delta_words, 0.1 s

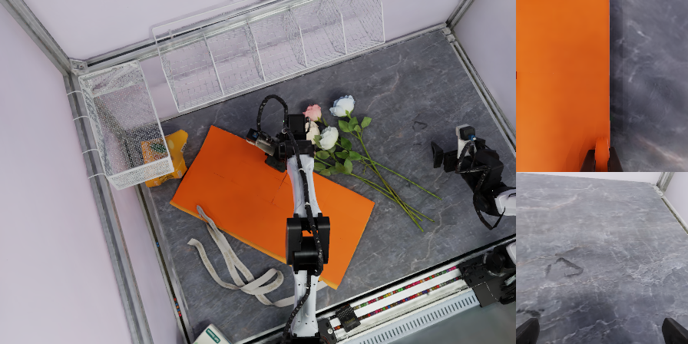R 584 1177 448, -15 46 88, 97 -11 22, 95. L 40 1202 420, -37 88 30, 45 -11 89, 9. Camera 1231, 0 96 29, 100 0 0

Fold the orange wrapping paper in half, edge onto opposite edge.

R right 0 L left 8 up 81 near 5 tipaway 10 tipright 3 close 9
